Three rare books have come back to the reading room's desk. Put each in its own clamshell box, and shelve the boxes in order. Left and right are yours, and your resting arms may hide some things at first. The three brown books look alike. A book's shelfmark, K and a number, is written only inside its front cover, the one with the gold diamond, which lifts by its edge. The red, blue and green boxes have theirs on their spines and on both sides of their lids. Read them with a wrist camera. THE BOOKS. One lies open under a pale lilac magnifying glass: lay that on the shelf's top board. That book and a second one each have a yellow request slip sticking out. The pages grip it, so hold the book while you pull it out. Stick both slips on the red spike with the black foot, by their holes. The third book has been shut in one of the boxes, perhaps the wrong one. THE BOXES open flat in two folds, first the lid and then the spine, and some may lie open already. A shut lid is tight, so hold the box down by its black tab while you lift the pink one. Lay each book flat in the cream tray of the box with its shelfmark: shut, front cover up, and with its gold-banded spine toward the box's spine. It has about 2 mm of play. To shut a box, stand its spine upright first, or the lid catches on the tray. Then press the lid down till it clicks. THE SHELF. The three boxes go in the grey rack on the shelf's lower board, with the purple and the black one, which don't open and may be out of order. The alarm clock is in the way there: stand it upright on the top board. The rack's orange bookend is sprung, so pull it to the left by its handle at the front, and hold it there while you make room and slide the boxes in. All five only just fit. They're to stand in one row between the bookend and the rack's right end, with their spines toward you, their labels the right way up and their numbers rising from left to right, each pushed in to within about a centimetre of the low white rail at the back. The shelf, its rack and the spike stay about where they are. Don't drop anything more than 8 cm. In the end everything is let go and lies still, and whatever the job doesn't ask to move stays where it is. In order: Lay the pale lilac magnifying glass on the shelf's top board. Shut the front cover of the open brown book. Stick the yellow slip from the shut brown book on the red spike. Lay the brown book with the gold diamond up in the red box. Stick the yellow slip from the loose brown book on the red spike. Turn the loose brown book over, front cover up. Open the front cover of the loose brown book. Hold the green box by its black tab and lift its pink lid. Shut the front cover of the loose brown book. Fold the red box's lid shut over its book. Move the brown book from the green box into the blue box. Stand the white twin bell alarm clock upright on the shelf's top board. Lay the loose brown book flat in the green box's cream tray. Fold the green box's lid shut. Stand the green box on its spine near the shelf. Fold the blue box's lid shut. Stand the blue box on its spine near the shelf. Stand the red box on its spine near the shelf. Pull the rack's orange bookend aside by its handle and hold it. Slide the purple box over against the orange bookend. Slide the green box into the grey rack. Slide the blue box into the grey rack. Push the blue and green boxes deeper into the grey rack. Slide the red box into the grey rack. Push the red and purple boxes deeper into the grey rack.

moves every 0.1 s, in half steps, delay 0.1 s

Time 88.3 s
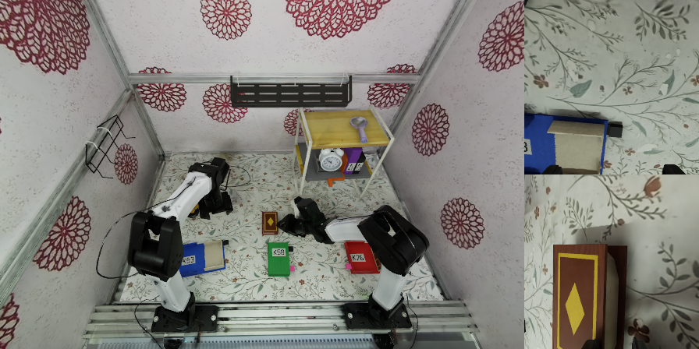C550 R522715356439571537576565502025 L462687354498600501597501525061

R472496509502514500500
R480498509502510498500
R489500506500506498500
R493490505
R493480505499502496500
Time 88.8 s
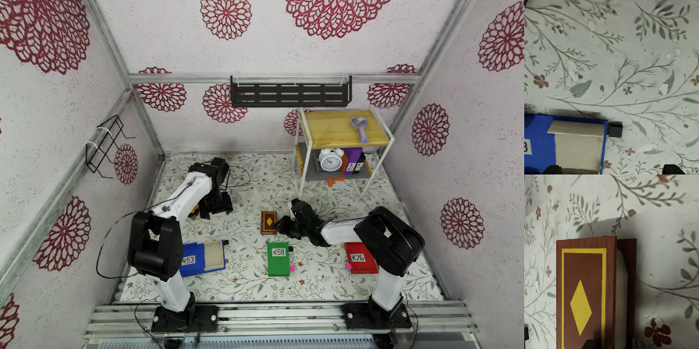C550 R518715355441571539576565499025 L462687354498600501597501525061

R490466509500502498500
R486452510504502499500
R488452510506502501500
R488456510508502503500
R492466511506502503500
